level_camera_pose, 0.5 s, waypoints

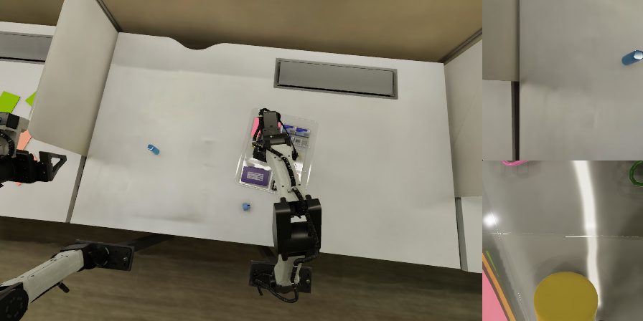R 79 863 238, -7 97 23, -30 20 -93, 32. L -490 572 134, 7 88 46, 99 -1 -13, 94. Camera 883, 0 98 21, 100 0 0
R520716309493597523470520407032 L377643284507588546599499487094

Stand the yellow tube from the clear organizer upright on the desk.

R520716310493597523470520407017
